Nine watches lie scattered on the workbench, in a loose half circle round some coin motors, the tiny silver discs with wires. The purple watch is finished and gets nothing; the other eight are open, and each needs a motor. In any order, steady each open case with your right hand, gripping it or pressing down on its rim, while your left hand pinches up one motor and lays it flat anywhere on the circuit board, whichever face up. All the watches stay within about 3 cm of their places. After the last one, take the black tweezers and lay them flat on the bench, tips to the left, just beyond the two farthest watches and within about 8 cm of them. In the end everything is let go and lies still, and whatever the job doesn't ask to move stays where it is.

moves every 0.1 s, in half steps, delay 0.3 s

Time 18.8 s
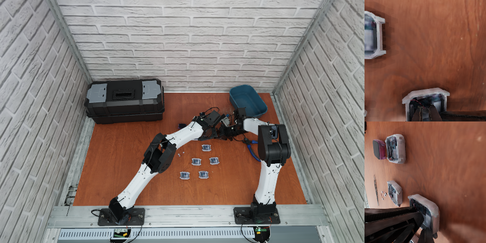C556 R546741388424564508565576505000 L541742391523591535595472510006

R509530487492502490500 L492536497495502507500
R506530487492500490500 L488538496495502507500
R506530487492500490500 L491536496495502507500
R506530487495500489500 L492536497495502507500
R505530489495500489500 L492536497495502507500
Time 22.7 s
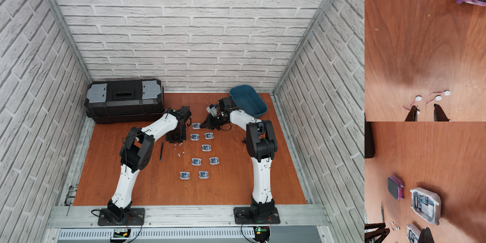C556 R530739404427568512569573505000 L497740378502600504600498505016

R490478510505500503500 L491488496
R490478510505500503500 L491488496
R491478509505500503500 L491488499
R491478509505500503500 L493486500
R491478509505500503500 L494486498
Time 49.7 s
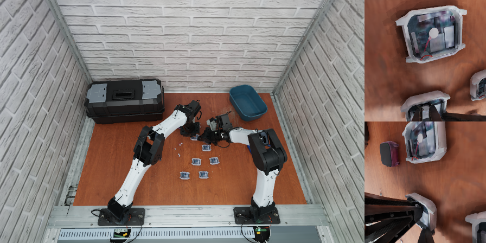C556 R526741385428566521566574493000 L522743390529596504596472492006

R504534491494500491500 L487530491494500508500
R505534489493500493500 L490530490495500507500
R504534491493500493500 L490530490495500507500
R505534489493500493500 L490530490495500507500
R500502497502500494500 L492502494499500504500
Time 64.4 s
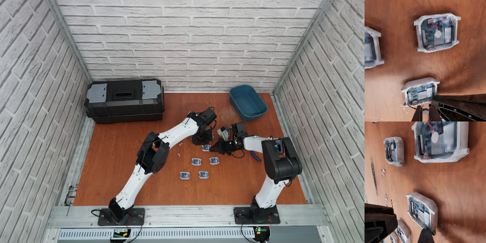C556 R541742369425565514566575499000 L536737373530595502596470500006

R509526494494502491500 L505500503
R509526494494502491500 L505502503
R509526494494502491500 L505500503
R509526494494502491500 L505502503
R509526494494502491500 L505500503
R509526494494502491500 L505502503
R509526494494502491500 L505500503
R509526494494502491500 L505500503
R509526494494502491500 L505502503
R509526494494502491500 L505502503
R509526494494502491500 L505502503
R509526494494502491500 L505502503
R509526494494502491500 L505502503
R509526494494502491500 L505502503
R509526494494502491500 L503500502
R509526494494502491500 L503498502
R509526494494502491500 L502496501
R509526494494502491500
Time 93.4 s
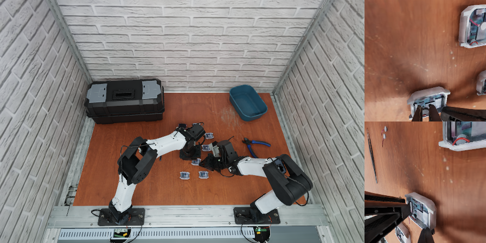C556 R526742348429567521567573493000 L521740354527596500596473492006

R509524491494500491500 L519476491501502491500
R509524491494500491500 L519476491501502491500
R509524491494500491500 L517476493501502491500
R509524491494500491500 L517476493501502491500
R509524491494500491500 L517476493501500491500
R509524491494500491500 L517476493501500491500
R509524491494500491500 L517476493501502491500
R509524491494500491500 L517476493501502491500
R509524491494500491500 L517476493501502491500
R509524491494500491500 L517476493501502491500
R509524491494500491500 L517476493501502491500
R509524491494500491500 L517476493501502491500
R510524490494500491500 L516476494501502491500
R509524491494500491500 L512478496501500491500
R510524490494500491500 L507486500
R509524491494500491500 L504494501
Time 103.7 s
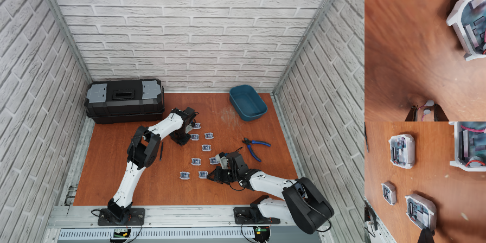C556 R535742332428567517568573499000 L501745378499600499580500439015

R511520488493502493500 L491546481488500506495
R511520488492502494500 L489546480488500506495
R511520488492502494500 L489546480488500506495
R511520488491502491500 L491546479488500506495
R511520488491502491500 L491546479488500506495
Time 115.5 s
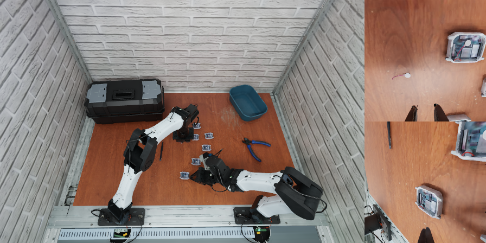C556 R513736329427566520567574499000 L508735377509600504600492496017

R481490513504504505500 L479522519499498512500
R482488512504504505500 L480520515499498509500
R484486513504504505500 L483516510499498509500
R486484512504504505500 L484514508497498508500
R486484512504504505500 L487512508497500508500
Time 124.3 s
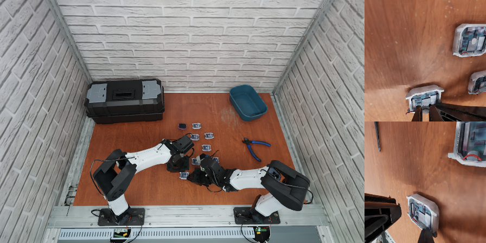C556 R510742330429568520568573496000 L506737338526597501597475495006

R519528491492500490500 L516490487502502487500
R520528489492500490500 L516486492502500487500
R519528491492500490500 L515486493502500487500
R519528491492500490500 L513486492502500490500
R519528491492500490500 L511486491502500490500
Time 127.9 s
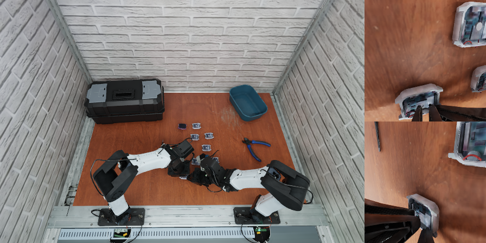C556 R510742330429568520568573496000 L507741334529596498595471493006

R520528489492500490500 L491522499495502507500
R520528489492500490500 L491520499497500505514
R520528489492500490500 L493516500497500505505
R520528489492500490500 L491518499495500507500
R520528489492500490500 L491518499495500507500
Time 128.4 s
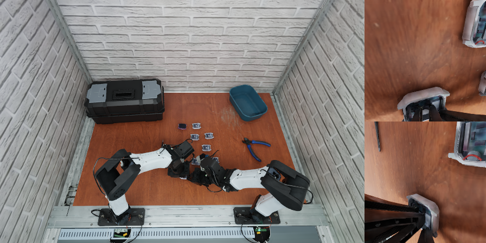C556 R510742330429568520568573496000 L507743333528596497596471493010

R520528489492500490500 L491518499495500507500
R520528489492500490500 L491518499495500507500
R519528491492500490500 L491518499495500507500
R511500495500500497500 L497496505500500500500
R502474501504500505500 L501474508506500495500
R500444503506500509500 L505440511509500491500
R499418504509500511500 L506408512512500486500
R486428520511502495536 L480404515513498495500
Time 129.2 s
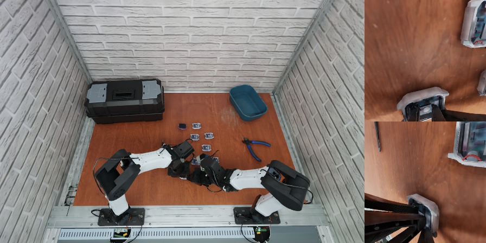C556 R510741330429567521568573496000 L507742334528596497596472493011

R473454535511506478536 L455416519512498504500
R471476534509504477521 L458444514508498506500
R467484540510504475500 L452458513505502506500
R472496546511506474500 L448462508505504506500
R466502552512506469500 L431460515507504507500
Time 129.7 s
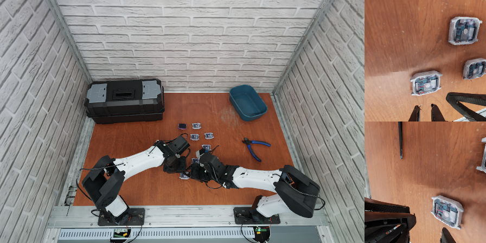C556 R507731334431567525569572498035 L501730336528596505596472495011

R480506532510504475500 L449466513508502503500
R485512531507504473500 L444474510505504506529
R489518534506506467500 L431482508505504511529
R475518546508506464500 L413484509505502513516
R468512549510506465500 L404484511507502515500
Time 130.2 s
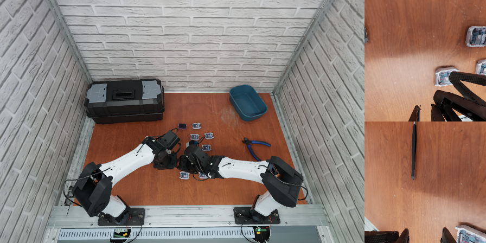C556 R498728343441574533578562500036 L490724339523597508597477495024

R478518546510506461500 L399486507506504516500
R485524546508508457500 L398490506505504521500
R489528546507508456500 L396494505505504521500
R491528545507508456500 L397496504505504521500
R493530544506508453500 L397496504505504521500
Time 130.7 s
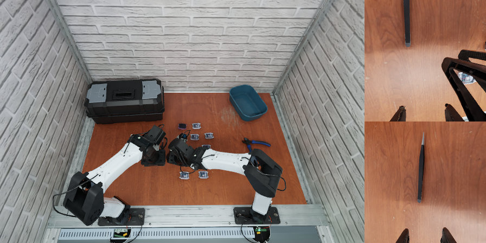C556 R487728354455580540587550500036 L474720342518598513598482497040

R496532541506508453500 L399500505505506521500
R499532536505506455500 L409502504503506520500
R509532529504506456500 L420504502503508517500
R517530522503504461500 L433504502501508516500
R522526513501504467500 L451502500502508511500
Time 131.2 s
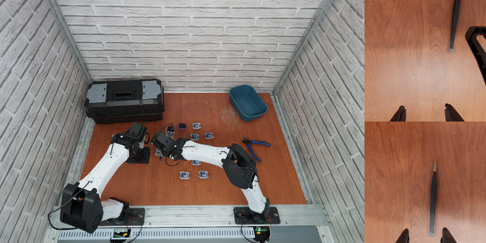C556 R477730365471584547594534497036 L455720345509598517600491499040

R526528508500504468500 L461506500502506511500
R523526506501502471500 L467510499503506510500
R521526505501502474500 L470512501503504510500
R520526502500502476500 L472508505504502508500
R520526502500502476500 L475506507504502508500
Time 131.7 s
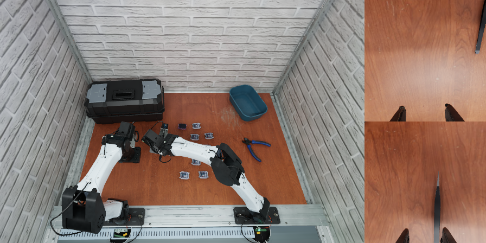C556 R474732369482585550597523496036 L447721345504598517600496497040

R518524505499502477500 L475506507504500508500
R519524504499502477500 L474508506504500508500
R522522501499502477500 L477506506505500506500
R526520498499502480500 L482504505505500506500
R525518496498500482500 L488500506504500505500
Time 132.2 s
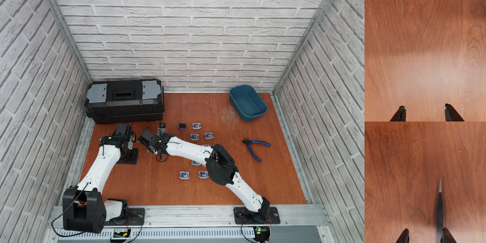C556 R473735372488585551598517495036 L443723345502598518600499497040

R526516494499500484500 L491496506
R523516494498500486500 L492496504
R522516496498500486500 L492496504
R522516496498500486500 L492496504
R522516496498500486500 L492496504
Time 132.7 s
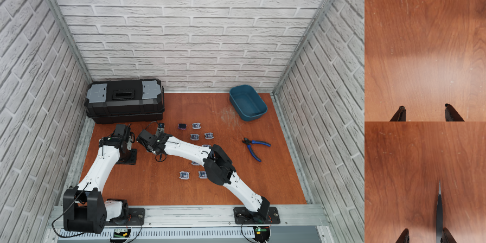C556 R473735372491585552599514494036 L442724345500598518600500497040

R522516496498500486500 L492496504
R522514496498500486500 L492498504
R520514497498500489500 L495496504
R514508498499500492500 L497496505
R510506500 L498498503
R510506500 L498498503
R507504500 L498498503
R507504500 L498498503
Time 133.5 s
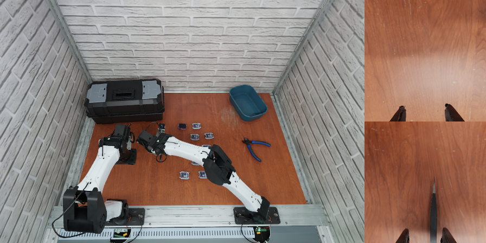C556 R475736371494586551599511494036 L441724345499598518600502497040

R507504500
R507504500
R507504500
R507504500
R507504500
R507504500
R507504500
R507504500
R507504500
R506504499
R504504501
R503504500
hold
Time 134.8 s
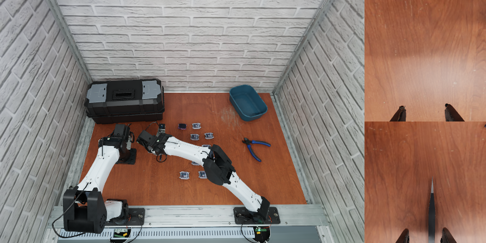C556 R475736371495586551599509494036 L441723346499598519600502497040

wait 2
R502516501500502497500
R501530498497504493500
R502540497496504492500
R506542495496504492500
R507534493496502495500
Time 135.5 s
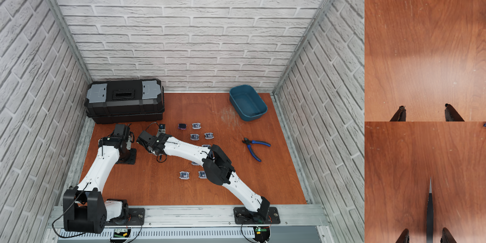C556 R476738372497586551600508494036 L441723346499598519600502497040

R506524495498502496500
R506524495
R509530491496502495500
R509536491495502494500
R510540490495502494500
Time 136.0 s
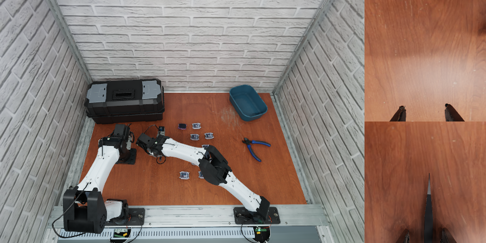C556 R476744371500587549600504494036 L441723346499598519600502497040

R511546491493502493500
R512554489491502491500
R512554489490502493500
R511552488489502495500
R512552486489502495495
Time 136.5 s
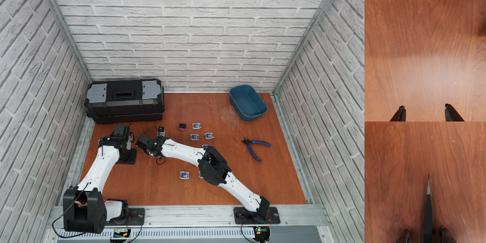C556 R476744372501586551600502494036 L441723346499598519600502497040

R512552486489502495495
R512552486487502494492
R512552486486502495492
R510552485486502495492
R509552484485502497492
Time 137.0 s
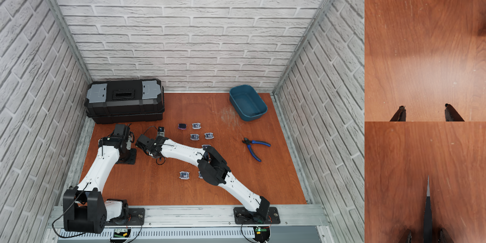C556 R476744372502585552600501493030 L441723346499598519600502497040

R507552483485502497492
R507552483484502498492
R508552481484502498492
R508552481484500498494
R510552482485500497495
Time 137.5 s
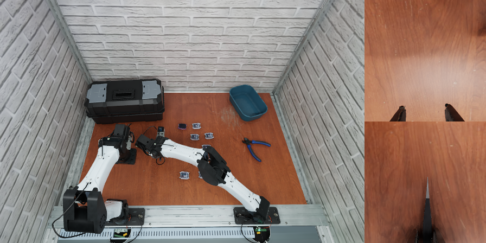C556 R476744372503585553600501493015 L441723346499598519600502497040

R511552481485500497495
R511552481483500496495
R512552479483500496495
R506514485488500504506
R498474489492500511500
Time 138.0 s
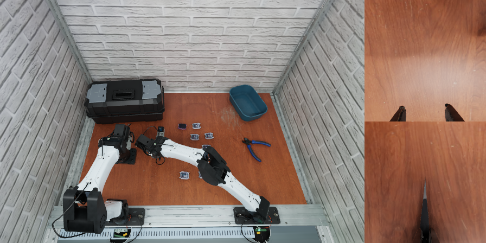C556 R476744373503585553600501493009 L441723346499598519600502497040

R495434489492500514500
R495394489494500515500
R503388502499486512500
R510392517504472508500
R526418533505458503500
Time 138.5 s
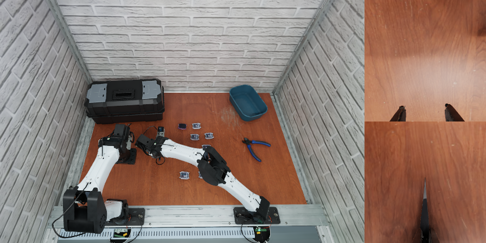C556 R476743372502585552600501493009 L441723346499598519600502497040

R529442545507452500500
R532460559510448500500
R523462561512446501500
R514458556512442504500
R509450557514440508500
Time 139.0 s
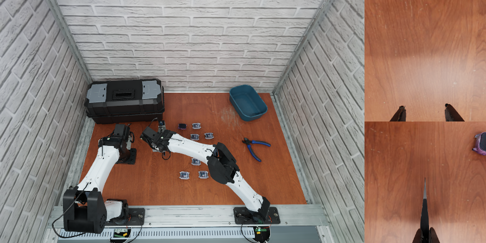C556 R483733376496585552599496514009 L441723346499598519600502497040

R510448556514438508500
R508448555515438506500
R508450555517438507500
R511454554517438507500
R515456552515438506500
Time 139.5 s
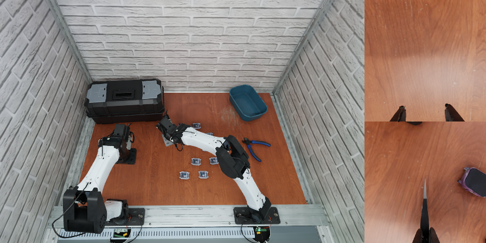C556 R491735387485585551589489544009 L441723346499598519600502497040

R512454552515436506500
R512452550518436505500
R511456547518434505500
R512460545517434504500
R513464544517434504500
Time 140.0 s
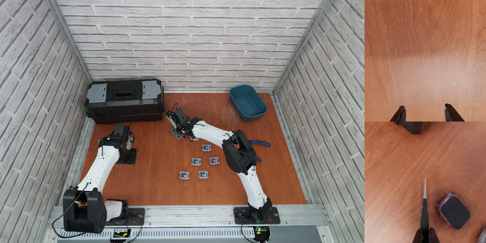C556 R499735397475584548572484567009 L441723346499598519600502497040

R511468547517436504500
R511476547515436503500
R512494542512434501500
R514506532507436497500
R507506515503450500500
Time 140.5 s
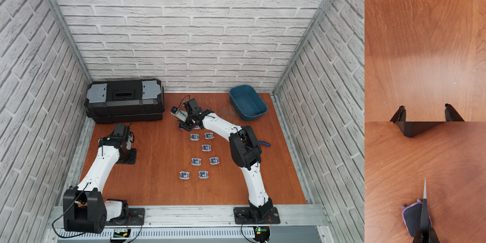C556 R507732410462581544543474586009 L441723346499598519600502497040

R504502508503456502500
R503498507502460504500
R497496508504462505500
R499498509501466506500
R497498500500474507500
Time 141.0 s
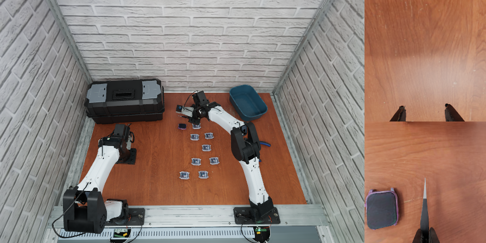C556 R512734417457582537520469593009 L441723346499598519600502497040

R500500500500476507500
R498500499500478507500
R496502502500476507500
R496502502500476507500
R496500499499480509500
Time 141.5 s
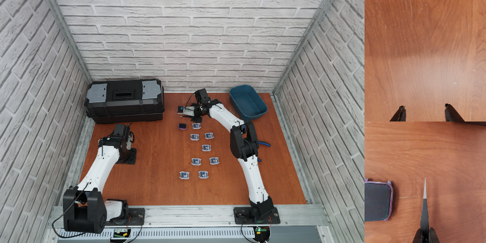C556 R513736419454583532505466594009 L441723346499598519600502497040

R496496495496486509500
R492492494495490511500
R490488493496492512500
R489490495496492512500
R490490493496494512500
